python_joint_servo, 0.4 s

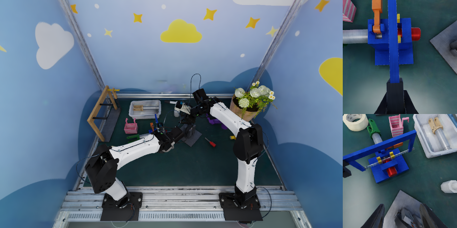R joints 26 115 105 -50 -34 -44, 401 -8 193, 13 69 -72, 98 -19 1, 47. L joints -51 90 67 -53 -29 -62, 266 105 129, 52 14 -84, 25 -97 0, 16. Camera -142 54 870, 65 0 -76, 0 -100 0
right.servo_j([0.447, 2.006, 1.830, -0.873, -0.599, -0.775])
right.gripper.move(0.047)
left.servo_j([-0.895, 1.575, 1.166, -0.918, -0.510, -1.085])
left.gripper.move(0.016)

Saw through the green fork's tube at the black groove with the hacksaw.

left.servo_j([-0.812, 1.613, 1.188, -0.861, -0.477, -0.997])
left.gripper.move(0.000)
